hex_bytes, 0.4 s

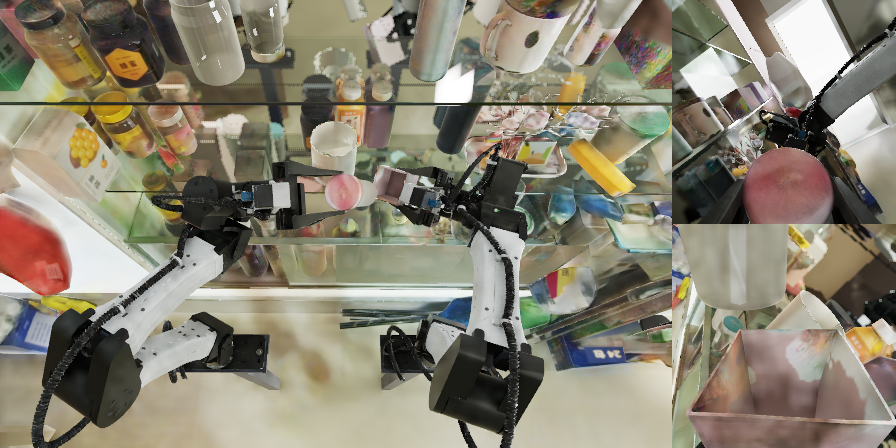R 119 590 395, -85 21 49, 26 -64 73, 61. L 0 469 303, 97 -24 -8, 6 51 -86, 55. Camera 951, 0 88 47, 100 0 0

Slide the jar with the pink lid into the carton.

8008008008008008005EA7D47D88C1753861827A54
